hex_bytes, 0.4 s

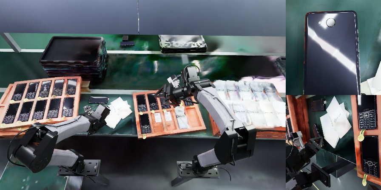R 95 669 445, -75 64 17, 65 76 -2, 72. L -277 874 398, -25 87 42, 82 -4 57, 56. Camera 903, 0 82 57, 100 0 0

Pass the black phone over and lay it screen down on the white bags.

7FD8058037FE7FD8153637ED8048197FE7FA800968
